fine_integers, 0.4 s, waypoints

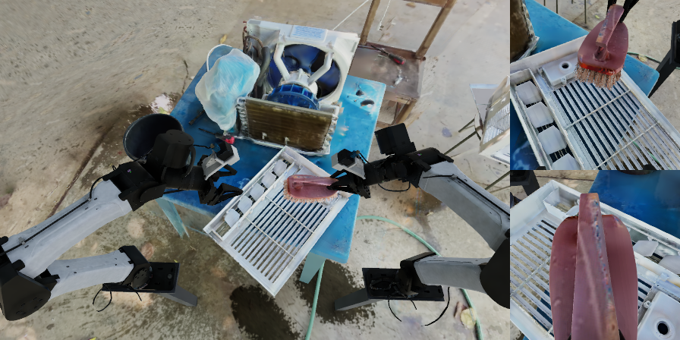R 226 -159 192, 2 81 -58, 100 -6 -4, 21. L 192 98 253, 21 -81 -54, -95 -30 9, 60. Camera -133 31 872, 50 2 -86, 3 -100 -1
22587,-15896,19209,-17102,-15831,-8385,2056,19179,9800,25294,19061,-13173,9493,5955

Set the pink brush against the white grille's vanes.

20540,-11312,20516,-14957,-16527,-8264,0,18468,5457,26234,16484,-14423,10134,5164
